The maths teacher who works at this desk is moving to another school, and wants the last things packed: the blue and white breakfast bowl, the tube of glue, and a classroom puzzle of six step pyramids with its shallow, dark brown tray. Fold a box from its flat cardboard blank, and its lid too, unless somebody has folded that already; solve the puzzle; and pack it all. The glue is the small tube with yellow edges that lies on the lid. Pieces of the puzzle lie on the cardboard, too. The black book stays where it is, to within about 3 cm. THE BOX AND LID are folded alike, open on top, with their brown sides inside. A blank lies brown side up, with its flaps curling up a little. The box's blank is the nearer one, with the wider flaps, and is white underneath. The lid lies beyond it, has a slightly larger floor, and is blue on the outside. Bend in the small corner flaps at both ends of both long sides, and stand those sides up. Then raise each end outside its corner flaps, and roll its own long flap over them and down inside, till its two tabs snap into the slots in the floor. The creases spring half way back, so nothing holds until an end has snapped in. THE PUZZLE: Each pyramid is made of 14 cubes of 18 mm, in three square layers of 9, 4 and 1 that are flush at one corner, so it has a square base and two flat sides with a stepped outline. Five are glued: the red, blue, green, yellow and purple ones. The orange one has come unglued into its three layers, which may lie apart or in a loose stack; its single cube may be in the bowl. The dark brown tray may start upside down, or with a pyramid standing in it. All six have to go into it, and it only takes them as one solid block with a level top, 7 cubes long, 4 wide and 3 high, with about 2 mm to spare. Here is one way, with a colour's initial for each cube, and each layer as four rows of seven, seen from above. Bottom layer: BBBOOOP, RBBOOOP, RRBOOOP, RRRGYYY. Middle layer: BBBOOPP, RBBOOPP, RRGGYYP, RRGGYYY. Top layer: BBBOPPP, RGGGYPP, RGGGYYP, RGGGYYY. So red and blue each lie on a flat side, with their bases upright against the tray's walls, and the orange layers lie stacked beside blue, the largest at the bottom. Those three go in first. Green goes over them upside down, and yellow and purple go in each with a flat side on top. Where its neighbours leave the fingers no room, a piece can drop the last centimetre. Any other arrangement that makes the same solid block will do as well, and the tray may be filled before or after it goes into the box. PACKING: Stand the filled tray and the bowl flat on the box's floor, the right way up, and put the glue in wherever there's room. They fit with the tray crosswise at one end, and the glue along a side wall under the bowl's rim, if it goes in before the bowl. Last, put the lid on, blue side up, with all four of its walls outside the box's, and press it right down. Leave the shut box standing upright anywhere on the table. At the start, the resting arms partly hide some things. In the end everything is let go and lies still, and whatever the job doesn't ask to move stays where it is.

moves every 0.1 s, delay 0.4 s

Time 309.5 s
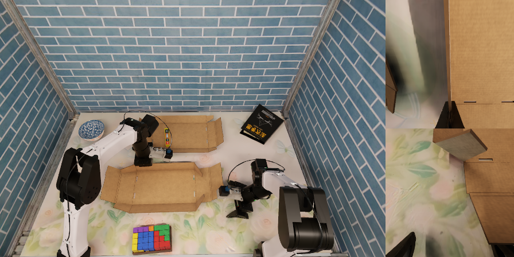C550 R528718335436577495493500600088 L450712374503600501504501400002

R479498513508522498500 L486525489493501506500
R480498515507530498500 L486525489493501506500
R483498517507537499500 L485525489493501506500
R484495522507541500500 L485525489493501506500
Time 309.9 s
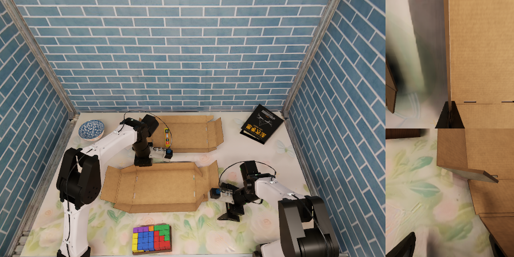C550 R520717332436577499497500600088 L450712374503600501504501400002

R485492528508546501500 L486525489493501506500
R486490530509550502500 L486525489493501506500
R488483536508548504500 L486525489493501506500
R490476542507544507500 L486525489493501506500
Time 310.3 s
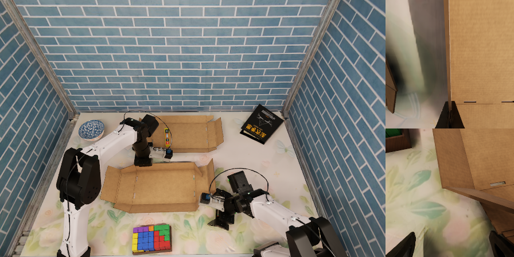C550 R514719328440579510515499599088 L450712374503600501504501400002

R496472545503538509500 L486525489493501506500
R497469546501532510500 L486525489493501506500
R496468544502527509500 L486525489493501506500
R495471541502523507500 L486525489493501506500
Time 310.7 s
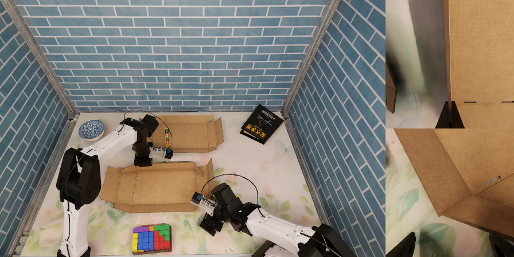C550 R509721328451582529547497588088 L450712374503600501504501400002

R494476535501518501500 L486525489492501506500
R491474537504515498500 L486525489493501506500
R489472537509509493500 L486525489493501506500
R488472538513503488500 L486525488492501506500
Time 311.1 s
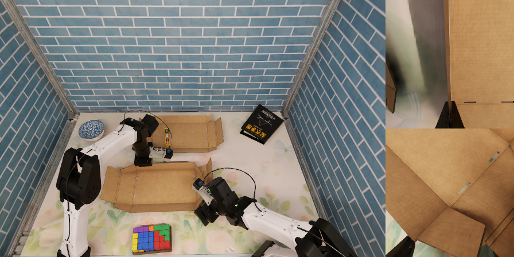C550 R508717336457583536569505572088 L450712374503600501504501400002

R486473533519496483494 L486525488492501506500
R486473530523490479494 L486525487492501506500
R489476527522492485493 L486525487492501506500
R493478526518496492500 L486525487492501506500
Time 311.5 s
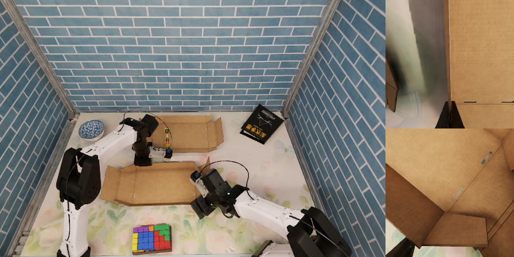C550 R507714339465588533574504567088 L450712375503600502504502400002

R495481524514500500500 L486525487492501506500
R494484522512502503500 L486525487492501506500
R494484522512503504500 L486525487492501506500
R494484522512503504500 L486525487492501506500
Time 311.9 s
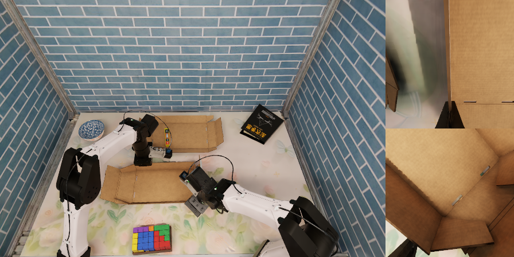C550 R504712341478590537565485575082 L450712375502600502504502400002

R494484522512503504500 L486525487492501506500
R494484522512503504500 L486525487492501506500
R494484522512503504500 L486525487492501506500
R494484522512503504500 L486525487492501506500
R493485521511503504500 L486525487492501506500
R493486518510503504500 L486525487492501506500
R492488514508502504500 L486525487492501506500
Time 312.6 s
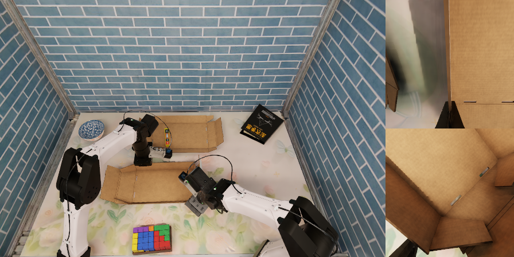C550 R504712341479590538563483576081 L450712375502600502504502400002

R492489512506501504500 L486525487492501506500
R493489511506501504500 L486525487492501506500
R493489511506501504500 L486525487492501506500
R493489511506501504500 L486525487492501506500
